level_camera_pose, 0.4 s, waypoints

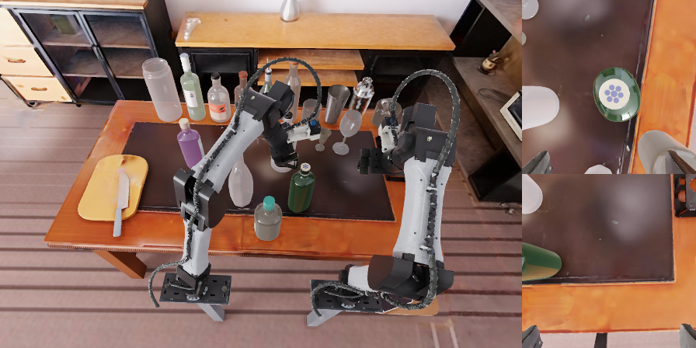R 324 598 436, 2 89 45, 100 1 -6, 93. L 99 633 504, 49 87 8, 13 1 -99, 77. Camera 910, 1 82 57, 100 -1 0
R581650359502589545600501494093 L525658376549587508513501401077

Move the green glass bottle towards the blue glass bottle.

L527661376551586504510499401076
